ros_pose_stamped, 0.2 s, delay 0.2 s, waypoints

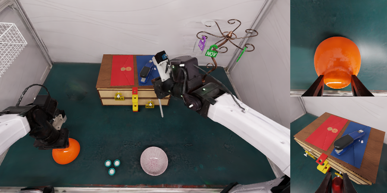R 393 -62 249, 73 44 -53, 52 -86 0, 18. L 200 314 68, 2 1 -100, 5 -100 0, 43. Camera -20 -4 688, 61 -3 -79, 0 -100 3
right_pose: {position: {x: 0.3927, y: -0.0617, z: 0.2494}, orientation: {x: -0.841, y: -0.235, z: -0.470, w: 0.129}}
right_gripper: {position: 0.0175}
left_pose: {position: {x: 0.1999, y: 0.3143, z: 0.0681}, orientation: {x: -1.000, y: -0.026, z: -0.009, w: 0.003}}
left_gripper: {position: 0.0430}

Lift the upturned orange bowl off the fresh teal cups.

right_pose: {position: {x: 0.3520, y: -0.1773, z: 0.1417}, orientation: {x: -0.956, y: -0.170, z: -0.237, w: 0.042}}
right_gripper: {position: 0.0052}
left_pose: {position: {x: 0.2011, y: 0.3143, z: 0.0644}, orientation: {x: -1.000, y: -0.024, z: -0.003, w: 0.002}}
left_gripper: {position: 0.0659}
